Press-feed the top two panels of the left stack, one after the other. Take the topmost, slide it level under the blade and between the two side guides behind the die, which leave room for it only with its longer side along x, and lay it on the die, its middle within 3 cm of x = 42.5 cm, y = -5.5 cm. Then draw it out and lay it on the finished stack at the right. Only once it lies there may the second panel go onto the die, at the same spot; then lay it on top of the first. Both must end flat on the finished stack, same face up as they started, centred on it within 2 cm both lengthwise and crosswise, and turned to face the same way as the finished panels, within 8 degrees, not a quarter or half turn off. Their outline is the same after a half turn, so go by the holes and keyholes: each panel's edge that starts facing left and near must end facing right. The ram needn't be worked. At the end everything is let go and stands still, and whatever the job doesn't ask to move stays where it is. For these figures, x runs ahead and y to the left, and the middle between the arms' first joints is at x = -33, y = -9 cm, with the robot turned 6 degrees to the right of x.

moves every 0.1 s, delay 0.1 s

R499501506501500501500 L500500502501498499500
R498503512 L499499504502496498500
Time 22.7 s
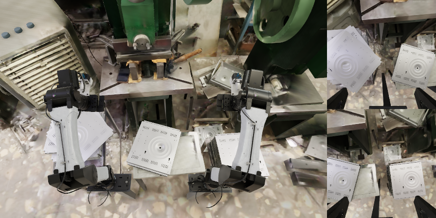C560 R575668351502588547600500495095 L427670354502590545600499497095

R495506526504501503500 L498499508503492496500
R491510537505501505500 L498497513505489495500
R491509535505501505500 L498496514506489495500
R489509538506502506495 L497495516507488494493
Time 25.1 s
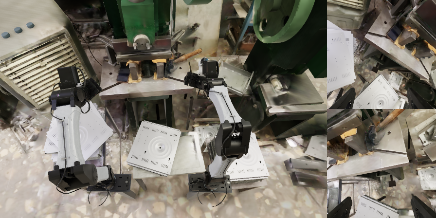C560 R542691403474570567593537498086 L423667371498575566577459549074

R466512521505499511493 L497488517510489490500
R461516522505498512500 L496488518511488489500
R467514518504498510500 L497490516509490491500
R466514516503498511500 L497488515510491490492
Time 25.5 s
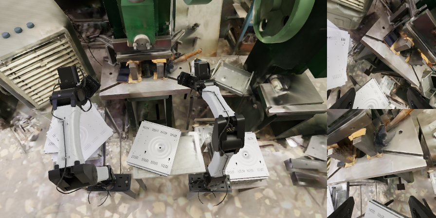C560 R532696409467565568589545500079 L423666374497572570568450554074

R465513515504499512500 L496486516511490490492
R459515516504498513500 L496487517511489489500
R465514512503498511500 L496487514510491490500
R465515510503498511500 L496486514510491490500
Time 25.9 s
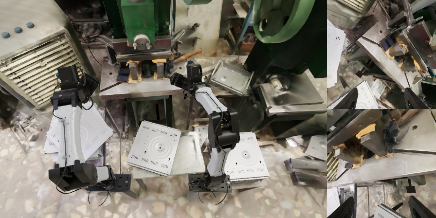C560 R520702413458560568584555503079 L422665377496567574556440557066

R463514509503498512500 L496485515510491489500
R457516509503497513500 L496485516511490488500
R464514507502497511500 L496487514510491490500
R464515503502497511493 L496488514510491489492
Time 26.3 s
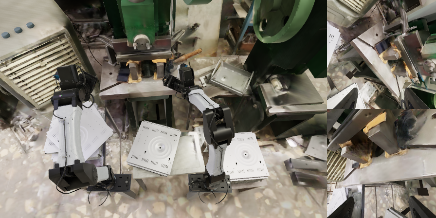C560 R509708414451555567578562505079 L422663380496563578545432558066

R464514502502497512493 L495487514510491489492
R458516501502496513500 L495485515511490488500
R464514500501496511500 L495486513510492490500
R464515497501496512500 L495486513510492489500
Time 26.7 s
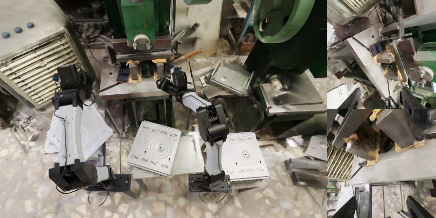C560 R500712414445551566572569507073 L422662382495559580535426557059

R464514495501496513500 L495486513511492488500
R459516493501496514500 L495485514511491487500
R465515493501496511500 L496486512510493490500
R465514490500495511500 L496483512511493489492
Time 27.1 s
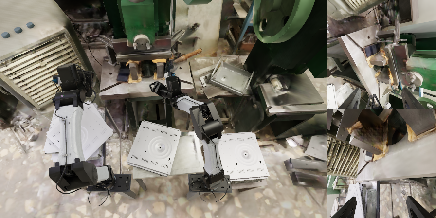C560 R488719411437545563564577509073 L421660385495555584521419554059

R465512489500495512500 L495484512511493488492
R461515486500495514500 L495484513512492487500
R467514487500495511500 L496485511510493489500
R468515483499495511493 L496484510510494490500
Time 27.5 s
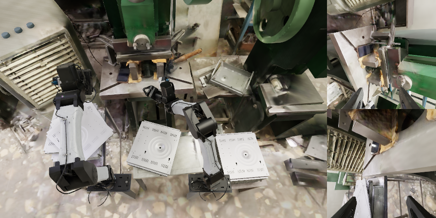C560 R478724407430539559555583510073 L420659387494550586508414550052

R468512482499495512493 L496484510510494490500
R465513479499494514500 L496484510510494490500
R470513482499495511500 L496487509509495492500
R471514478498494511500 L497488508508496494500
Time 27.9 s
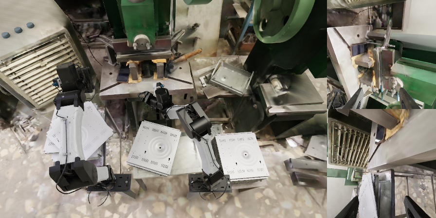C560 R470728402424534556547587511066 L420657389494546588499411546052

R472512476498494512500 L497488507507497495500
R469513473498493513500 L497488506507498496500
R474512476498494511500 L498489506506498497500
R475512473498493511500 L497490505506499498500
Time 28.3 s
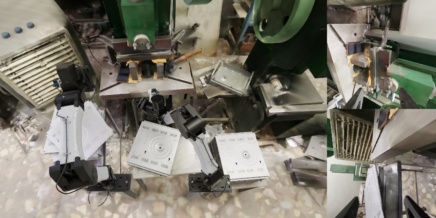C560 R460734393418528549537592509066 L420656389493544590493410544052

R476509471498493512500 L497491504505499499500
R474511467497492513500 L498492504505499499500
R479510471497493510500 L497491504505499499500
R480510468497493510493 L497493503504499500500
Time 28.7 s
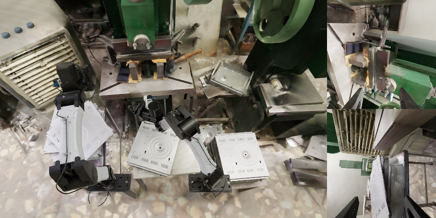C560 R453739384412522542528596507066 L419655390493542590492410542052

R482508466497493511493 L498494502
R480510462496492512500 L500497501
R483510467497493510500
R484510466496492509500
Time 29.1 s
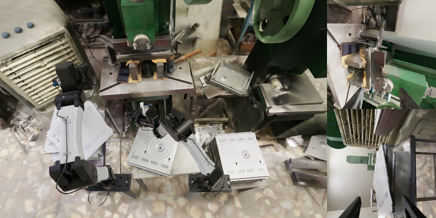C560 R448743374408517535520598504060 L419653391493540591492408539052

R486508464496492510500
R485510459496491511500
R489509467497493508500
R487512468497493507500
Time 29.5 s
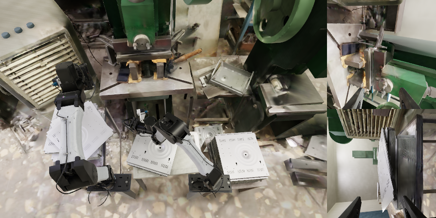C560 R443747364405512528512599500060 L419653391493540591492408539052

R487511473498494507500
R486512473498494507500
R487510479499495505500
R487506484500496504500
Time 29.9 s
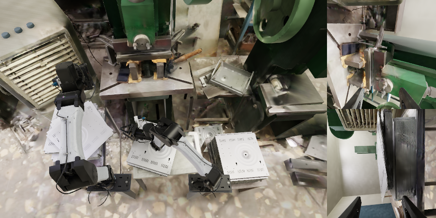C560 R440752355403510522509600497060 L419653391493540591492408539052

R488503490502497504500
R489505492502497504500
R491508491501498503500
R493509491
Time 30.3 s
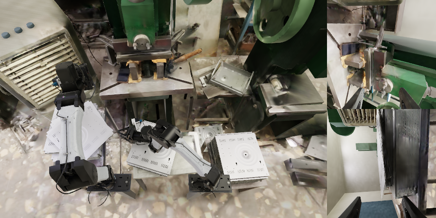C560 R437753353402507520507600498060 L419653391493540591492408539052

R493506492501498502500
R493505493
R493505494
R494506494
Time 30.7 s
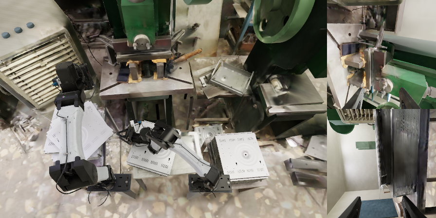C560 R435755352402506518506600498060 L419653391493540591492408539052

R495506494
R497504496
R498502498
hold
